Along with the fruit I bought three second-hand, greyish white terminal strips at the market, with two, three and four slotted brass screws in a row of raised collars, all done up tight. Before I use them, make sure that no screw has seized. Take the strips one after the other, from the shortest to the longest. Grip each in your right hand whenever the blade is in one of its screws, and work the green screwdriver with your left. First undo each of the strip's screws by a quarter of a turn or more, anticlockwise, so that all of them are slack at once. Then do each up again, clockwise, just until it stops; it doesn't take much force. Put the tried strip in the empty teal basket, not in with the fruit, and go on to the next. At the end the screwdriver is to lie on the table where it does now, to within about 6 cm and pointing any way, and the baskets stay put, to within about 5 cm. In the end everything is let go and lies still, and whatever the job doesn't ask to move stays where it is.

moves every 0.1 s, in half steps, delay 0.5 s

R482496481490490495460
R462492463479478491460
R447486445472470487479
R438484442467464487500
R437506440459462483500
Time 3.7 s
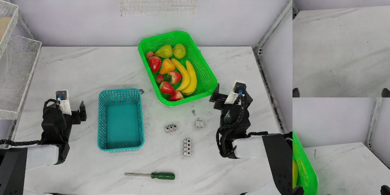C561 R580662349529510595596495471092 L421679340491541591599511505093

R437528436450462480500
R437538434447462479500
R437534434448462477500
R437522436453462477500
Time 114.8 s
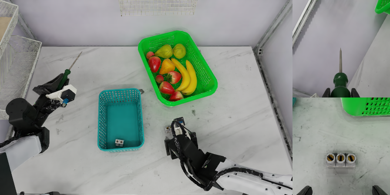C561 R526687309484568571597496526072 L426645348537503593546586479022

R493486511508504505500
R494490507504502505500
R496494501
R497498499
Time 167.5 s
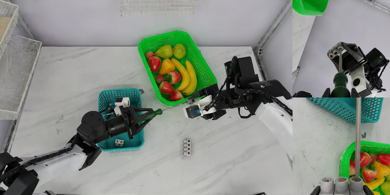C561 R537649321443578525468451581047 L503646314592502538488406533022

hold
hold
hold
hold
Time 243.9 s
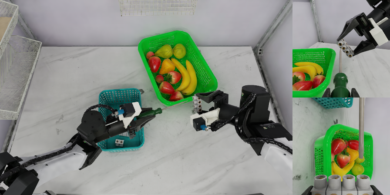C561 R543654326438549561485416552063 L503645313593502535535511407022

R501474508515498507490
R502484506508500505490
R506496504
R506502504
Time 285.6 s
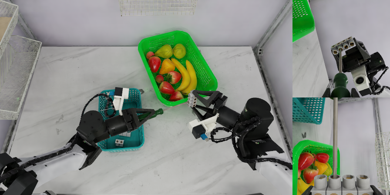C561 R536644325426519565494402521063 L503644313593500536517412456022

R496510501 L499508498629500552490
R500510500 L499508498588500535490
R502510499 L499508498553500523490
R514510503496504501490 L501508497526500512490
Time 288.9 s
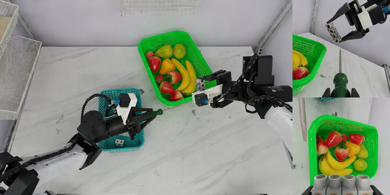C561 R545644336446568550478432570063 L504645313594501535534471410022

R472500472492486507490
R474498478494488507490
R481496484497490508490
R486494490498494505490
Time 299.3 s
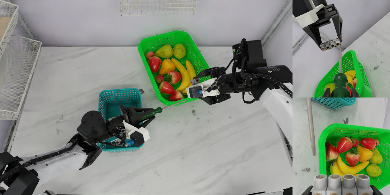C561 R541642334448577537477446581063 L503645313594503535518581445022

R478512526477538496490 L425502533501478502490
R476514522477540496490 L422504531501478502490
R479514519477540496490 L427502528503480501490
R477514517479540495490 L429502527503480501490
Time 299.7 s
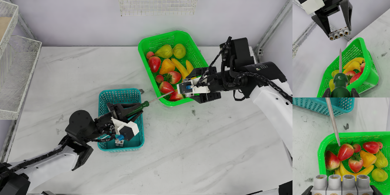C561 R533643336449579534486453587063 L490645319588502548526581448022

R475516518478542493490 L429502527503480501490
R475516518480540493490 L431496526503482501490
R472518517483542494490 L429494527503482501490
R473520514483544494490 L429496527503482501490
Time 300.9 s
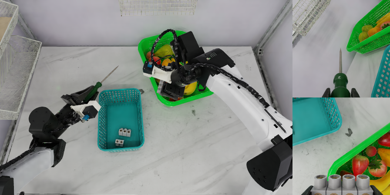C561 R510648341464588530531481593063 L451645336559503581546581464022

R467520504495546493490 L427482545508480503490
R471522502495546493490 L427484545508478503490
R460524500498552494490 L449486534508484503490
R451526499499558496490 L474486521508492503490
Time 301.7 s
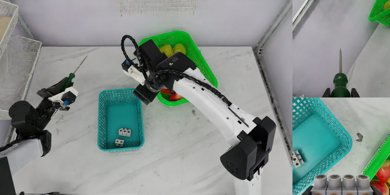C561 R494653338474592530560492579063 L428647346539505592553580473022

R475520497510552498490 L495486508508500503490
R487536499509546495490 L498492505505500502490
R492548501508542493490 L499496503
R491552505508538493490
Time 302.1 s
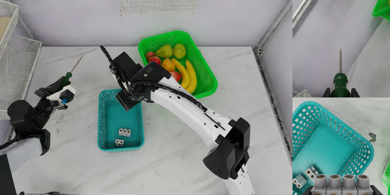C561 R481658333480593532578495563063 L426647347537505593554580474022

R501570508507528491490
R505576509509518490490
R513584512509512490490
R512556519512508491490
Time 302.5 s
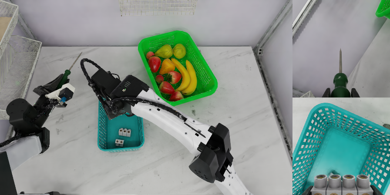C561 R472663328487592536591497542063 L426645348537503593553581476022

R505542526514506497490
R500534528516504498490
R507548523513504495490
R508538521512504493490
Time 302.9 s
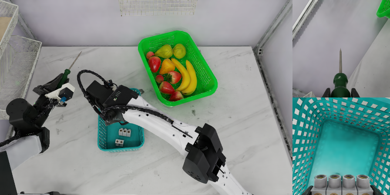C561 R472677325495594533594494534063 L426645349537502593553582477022

R507532523513504495490
R508532521512504493490
R512536519512504491490
R512534519512502491490
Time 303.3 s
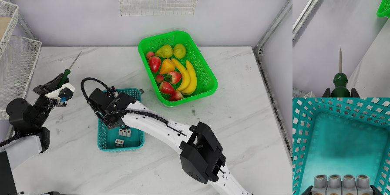C561 R472684325494594533594494533063 L426645349537502593553582477022

R513534517512502491490
R513534517509502490490
R513532517509502490490
R512526519511502489490
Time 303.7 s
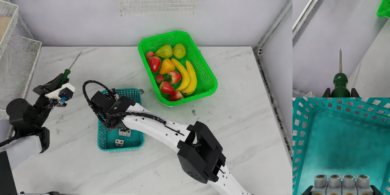C561 R471688325493594534595495532063 L426645349537502593553582477022

R513520517511502489490
R515518516509502490490
R516516515509502490490
R516516515509502490490
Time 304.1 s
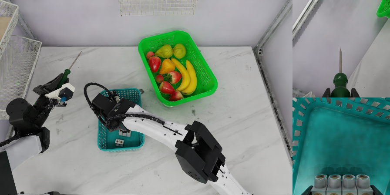C561 R471691325493594534595495532063 L426645349537502593553582477022

R518516514508502488490
R516514513509502490490
R512510510505502492490
R507504506505500496490
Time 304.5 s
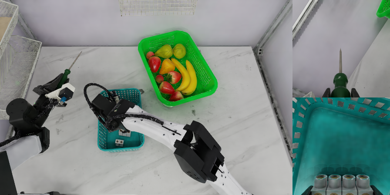C561 R471692326493594535595495532063 L426645349537502593553582477022

R506502504
R504504500
R504504499
R505504496
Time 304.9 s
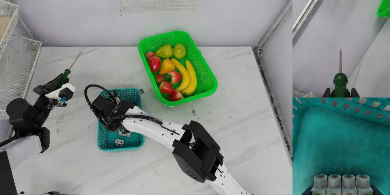C561 R472693327496593537595492531063 L426645349537502593553582477022

R505504496
R505504496
R505504496
R505504496
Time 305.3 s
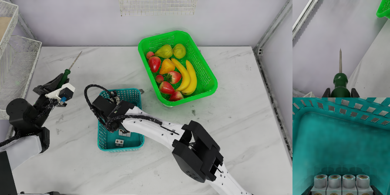C561 R472693328497592540595491530063 L426645349537502593553582477022

R505504496
R504504494
R504504494497500497514
R504502494497500497512
R505502496497500497511
R496498501
R494496502
R494496502
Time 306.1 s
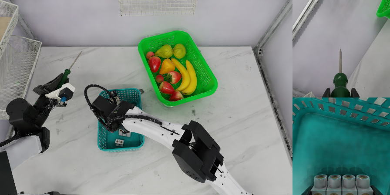C561 R472693328496592540595491530064 L426645349537502593553582477022

R494466502
R494436502
R491408505
R489418506503500507500
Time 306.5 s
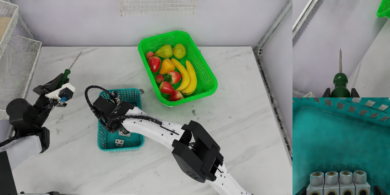C561 R473694327498592539594489531075 L426645349537502593553582477022

R494414507503500507500
R499412503503500507500
R492386507506500511500
R488402509507500512500
R498402507508506514500
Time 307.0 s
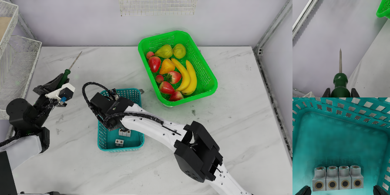C561 R473687328499593538594488531075 L426645349537503593553582477022

R508408503506510517500
R509402507508514521500
R512386510512524532500
R519370510518536542500
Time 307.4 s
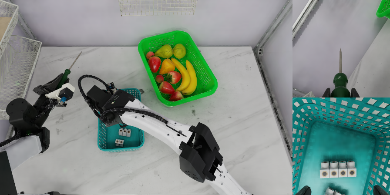C561 R472677328498592539594489531075 L426645349537503593553582477022

R526368505518542549472 L529500487496508491490
R524378506519546551472 L556500473492516479490
R509404514519538544485 L555500471490516480490
R510420515518538542500 L568500459488520475490
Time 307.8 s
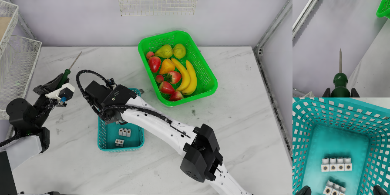C561 R473671328498592539595490529075 L426645349537503593553582477022

R516426515519540544500 L573498455489522470490
R516426515517534540500 L564502459490518474490
R519412516521536545500 L569500457488520473490
R521404516523540549500 L571490456489522472490
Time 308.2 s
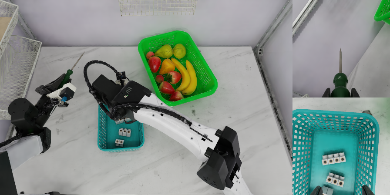C561 R479659326493590542599502513047 L429645348540503592556578473022

R520416514520534542500 L560484460495518476490
R522416513521536544500 L563488457493520475490
R526420512520540548500 L569492455489520472490
R523432510518534542500 L559488458492518478490
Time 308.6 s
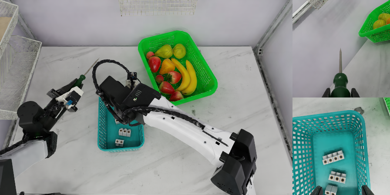C561 R483656325490589545599512499047 L440647343550504587562568461022

R526426512520536546500 L563486457491518476490
R528422511521538550500 L564484454490518474490
R525432510518534542500 L555488460492516478490
R529430508520536546500 L557490459489516476490
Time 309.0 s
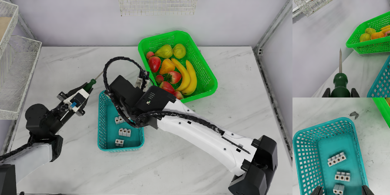C561 R488651323486586550595525484047 L451647338560503580566555448022

R531432508521538550500 L557486459486516473490
R528442507518532542500 L549488465490514478490
R531436508520534546500 L554492462485516478490
R531436508520536552500 L556494462483516477490
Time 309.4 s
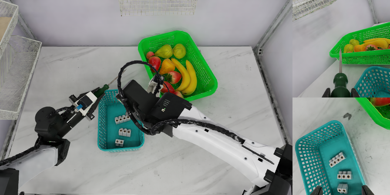C561 R495648320483583553588537471047 L463647333570502571564542436022

R528446507517532545500 L549496466486514480490
R532444505518534547500 L556498466483514478490
R532444505520536552500 L558500467479516478490
R530452506517530545500 L547498472485512482490
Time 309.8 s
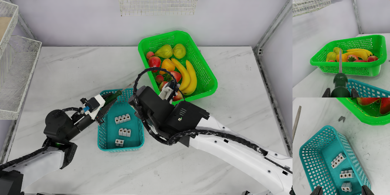C561 R499646318480580557579547462047 L471646328576499565562531428022

R534450504518532549500 L551494470482514481490
R534448504520534552500 L556486473481514479490
R529456504517530545500 L547486478487512482490
R531454503516532547500 L555482477484514480490
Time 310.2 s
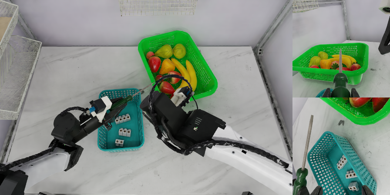C561 R505645316477576561566558453047 L481646323583498556556517419022

R530454506516532549500 L552480480484512480490
R531462503517530545500 L551478483487512482490
R519456510516522537500 L548478491492508484490
R503450518518516530500 L539478502497502486490
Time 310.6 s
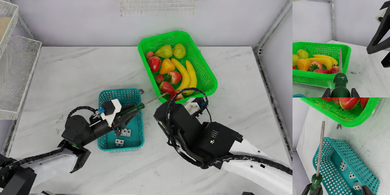C561 R513646312474571565549568445047 L493648316589498545545500411022

R497454520515512524500 L536476506500500489490
R498458518516510520500 L530478506503498490490
R499460515515508518500 L522478507503498492490
R499460515515508516500 L518482508503496492490
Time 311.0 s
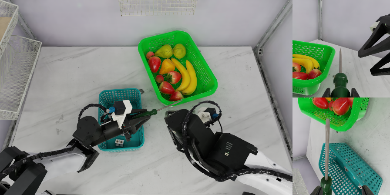C561 R518646310473568568535573441047 L500648313592497538538488408022

R499464513514506514500 L515484507504496494490
R498472511511504511500 L517486506504496494490
R498484507507502506500 L517484504504498494490
R499494503 L515484505504498494490
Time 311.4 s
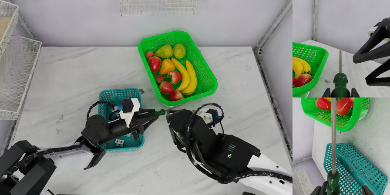C561 R518645311472565570529576442047 L507647313593496535534483408022

L508484505505496496490
L503486503507496495490
L501488502506496498490
L499490503506496498490
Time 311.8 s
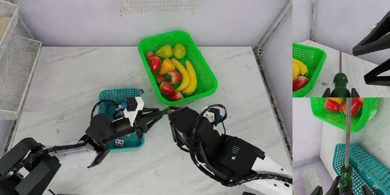C561 R518640312470559575523581445047 L510647314594495535533481408022

L499490503507496497490
L499490503507496497490
L499490503506496498490
L501490502506496498490
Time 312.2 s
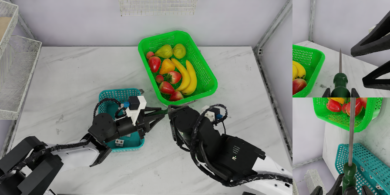C561 R518640312470559575522581446047 L511646314594495534533480408022

L500492500
L500492500
L498496501
hold
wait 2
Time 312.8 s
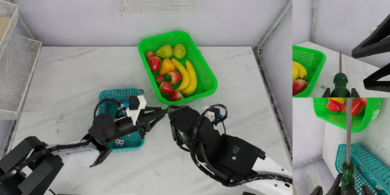C561 R518640312470559575522581446047 L511645314593494536534481408022

hold
hold
R499512509
R497518516
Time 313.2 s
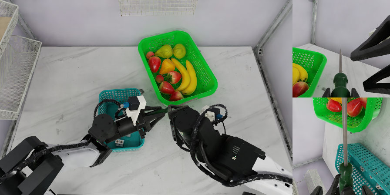C561 R518640312470559575522581446047 L511645314593492536534482408022

R495522521
R491514521
R486510520
R486506518
R486510520
R486512520
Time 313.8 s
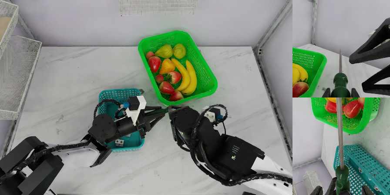C561 R519642313471560575523580445047 L511644314593492536534483408022

R487512522
R486506518
R486502514
R487498511
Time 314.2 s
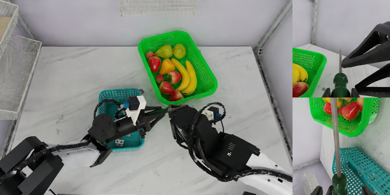C561 R519644315472560575523580444047 L511644314593492536534483408022

R488498509
R490500508
R490500508
R492500507
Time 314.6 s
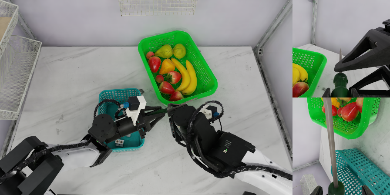C561 R519646317472560575523580444047 L511644314593492536534483408022

R495500504
R497498503
hold
hold
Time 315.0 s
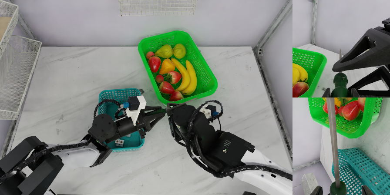C561 R518646317471560575523580445047 L511644314593492536534483408022

hold
R500500500500500500460
R500500500500500500460
R500500500500500500475
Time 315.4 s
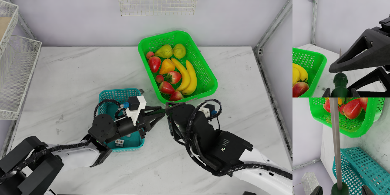C561 R517646318470559575523581446047 L511644314593492536534483408022

R502500499498500501481
R502500499498500501481
R501500497498500501481
R502500499
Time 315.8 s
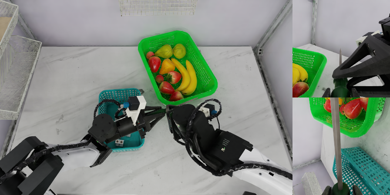C561 R517646318470559575523581446023 L511645314593492536534483408022

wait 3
L500500500500500500525
L500500500500500500525
L500500500500500500521
R497496499
R496494501
